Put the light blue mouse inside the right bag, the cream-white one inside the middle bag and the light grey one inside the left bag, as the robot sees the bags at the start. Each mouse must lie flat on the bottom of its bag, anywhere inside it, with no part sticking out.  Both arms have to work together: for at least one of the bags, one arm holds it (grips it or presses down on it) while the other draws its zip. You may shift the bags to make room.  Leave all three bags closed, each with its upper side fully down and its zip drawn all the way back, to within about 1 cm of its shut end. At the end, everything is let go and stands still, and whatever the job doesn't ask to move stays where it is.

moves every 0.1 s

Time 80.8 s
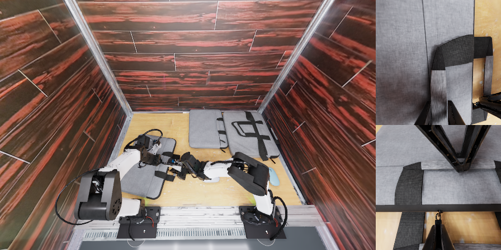C551 R476693316422561511519506598008 L457688327533592520592473472019

R502503548504516494492 L470494487503511508490
R508505551503515491492 L474495489503510508490
R514506555502515488492 L477496491503508508490
R520508560501514486492 L481498492503506509490
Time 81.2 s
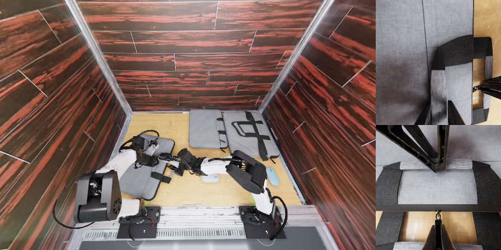C551 R474692322425565513523507597009 L453687326535592519591472468019

R524509562501512484492 L485501493502505509490
R526511561502509485492 L489508492502504509490
R527512559503507486492 L492514492501503509490
R523511547504506488492 L491514492501503509490
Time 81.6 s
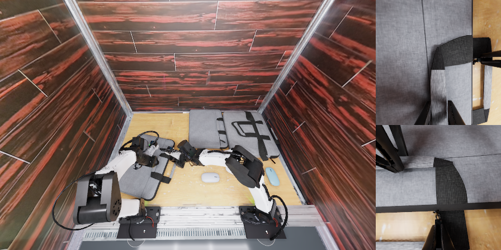C551 R477694334432572514528507596009 L453688326535591521591473467019

R522508542504503490492 L490511492500502509490
R521504539505501492492 L489508493500501508490
R519502539505500493492 L488507493499501507490
R517501535505501494492 L487507494499500507490
